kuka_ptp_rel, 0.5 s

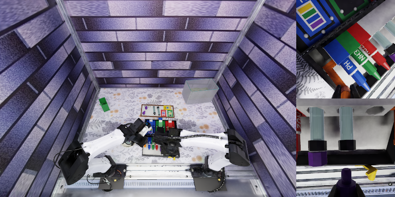R joints 72 89 63 -65 -2 75, 77 -58 90, -4 0 -100, -7 -100 0, 22. L joints -45 70 41 -39 16 -11, 154 87 83, 8 -45 -89, -62 -72 30, 14. Camera -143 68 886, 65 0 -76, 0 -100 0

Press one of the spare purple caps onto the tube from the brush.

R: PTP_REL {A1 -0.42, A2 0.29, A3 -1.05, A4 1.35, A5 0.00, A6 -0.37}
R: GRIP(11.3)
L: GRIP(0.0)
